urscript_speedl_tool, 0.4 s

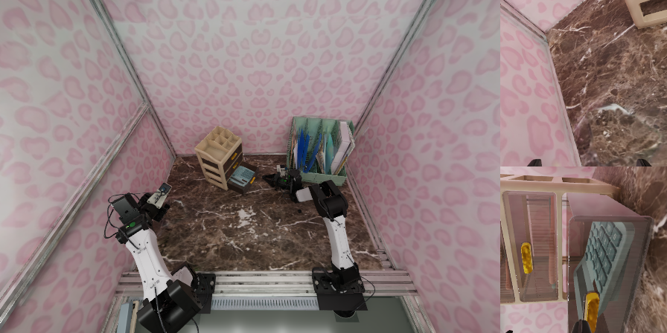R 64 825 594, -88 13 45, 14 99 -2, 0. L -390 657 365, -6 59 81, 80 51 -32, 59. Camera 898, -2 77 63, 100 2 0

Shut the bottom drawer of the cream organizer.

speedl(in_tool([0.000, 0.000, 0.000, 0.00, 0.00, 0.00]), a=5) # right
rq_move(255) # right
speedl(in_tool([0.000, 0.000, -0.001, 0.01, -0.01, -0.01]), a=5) # left
rq_move(96) # left
